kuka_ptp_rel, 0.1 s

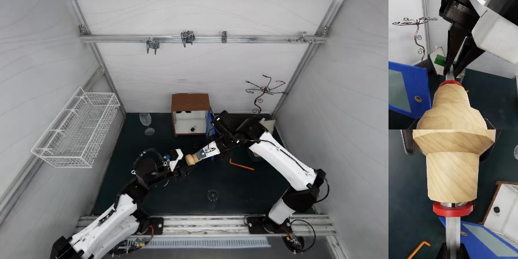R joints 47 96 112 -79 -6 -73, 243 -15 289, 25 40 -88, 80 43 42, 12. L joints -34 42 26 14 30 1, 199 72 280, 44 -90 -2, -90 -44 0, 54. Camera -130 65 883, 64 -1 -77, -1 -100 1

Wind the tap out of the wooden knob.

R: PTP_REL {A1 -0.20, A2 0.00, A3 -0.03, A4 0.03, A5 -0.11, A6 -0.11}
R: GRIP(0.0)
L: PTP_REL {A1 -0.12, A2 -0.13, A3 0.05, A4 0.03, A5 -0.11, A6 -10.90}
L: GRIP(12.7)
